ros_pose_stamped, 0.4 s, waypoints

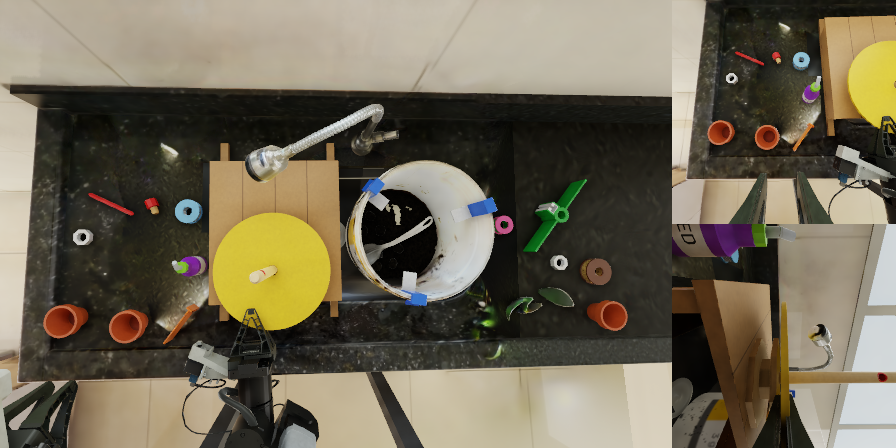R 347 102 108, 100 7 0, 0 0 100, 5. L 289 307 260, 57 0 -82, -1 -100 0, 25. Camera 459 -10 692, 8 -7 -99, -1 -100 6
right_pose: {position: {x: 0.3474, y: 0.1020, z: 0.1079}, orientation: {x: 0.484, y: 0.517, z: 0.516, w: 0.482}}
right_gripper: {position: 0.0049}
left_pose: {position: {x: 0.2887, y: 0.3075, z: 0.2603}, orientation: {x: -0.954, y: 0.004, z: -0.298, w: 0.001}}
left_gripper: {position: 0.0248}

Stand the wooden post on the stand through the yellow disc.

right_pose: {position: {x: 0.3493, y: 0.1052, z: 0.1066}, orientation: {x: 0.483, y: 0.515, z: 0.518, w: 0.482}}
right_gripper: {position: 0.0000}
left_pose: {position: {x: 0.2888, y: 0.3080, z: 0.2599}, orientation: {x: -0.955, y: 0.002, z: -0.297, w: 0.001}}
left_gripper: {position: 0.0246}
